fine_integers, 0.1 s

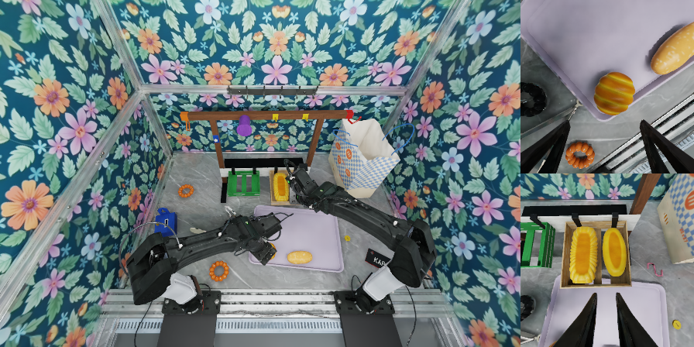R 350 -90 185, 64 1 -77, 1 -100 0, 27. L 164 67 97, 19 -16 -97, -69 -72 -2, 89. Camera -127 72 901, 63 -1 -78, 0 -100 1
35020,-9015,18521,-29500,-187,-10651,2747,16408,6722,9669,28223,-11376,3717,8897

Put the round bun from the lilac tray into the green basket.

32555,-13096,20237,-29593,-400,-10467,2766,16235,5097,9458,27893,-11654,3591,8997
